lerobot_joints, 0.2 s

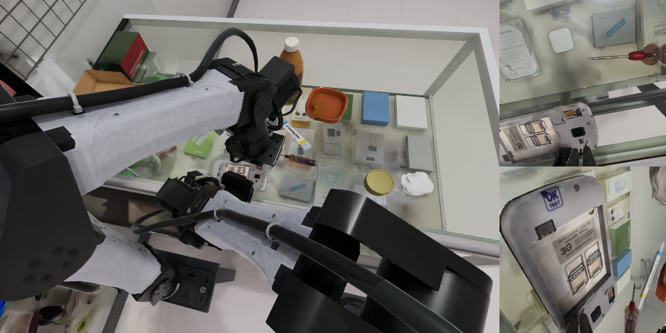R joints 71 118 72 -34 44 -10, 238 100 21, 70 -11 -71, 69 -18 70, 0. L joints -29 99 69 -56 0 -17, 282 75 66, 7 -4 -100, -20 -98 2, 2. Camera 59 -1 548, 38 18 -91, 21 -97 -10
{"right_j1.pos": 71.1, "right_j2.pos": 117.9, "right_j3.pos": 71.7, "right_j4.pos": -34.2, "right_j5.pos": 44.5, "right_j6.pos": -10.0, "right_grip.pos": 0, "left_j1.pos": -28.8, "left_j2.pos": 99.3, "left_j3.pos": 69.4, "left_j4.pos": -56.3, "left_j5.pos": 0.4, "left_j6.pos": -17.0, "left_grip.pos": 2}

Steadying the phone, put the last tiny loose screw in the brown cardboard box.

{"right_j1.pos": 71.1, "right_j2.pos": 117.9, "right_j3.pos": 71.3, "right_j4.pos": -34.3, "right_j5.pos": 43.1, "right_j6.pos": -10.3, "right_grip.pos": 0, "left_j1.pos": -28.1, "left_j2.pos": 96.6, "left_j3.pos": 70.5, "left_j4.pos": -56.9, "left_j5.pos": 0.8, "left_j6.pos": -16.0, "left_grip.pos": 0}
